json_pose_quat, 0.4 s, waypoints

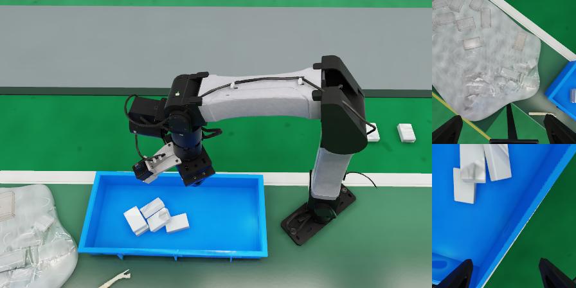R 234 -92 122, 4 2 -100, 98 -18 4, 76. L 275 354 295, 44 0 -90, 1 -100 0, 92. Camera -88 72 800, 42 -32 -85, -60 -80 0
{"right": {"position": [0.234, -0.092, 0.122], "rotation": [0.007, 0.767, 0.641, 0.022], "gripper": 0.076}, "left": {"position": [0.275, 0.354, 0.295], "rotation": [0.000, -0.974, -0.005, -0.226], "gripper": 0.092}}

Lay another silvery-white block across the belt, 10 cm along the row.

{"right": {"position": [0.247, 0.051, 0.114], "rotation": [-0.011, 0.735, 0.676, 0.059], "gripper": 0.077}}
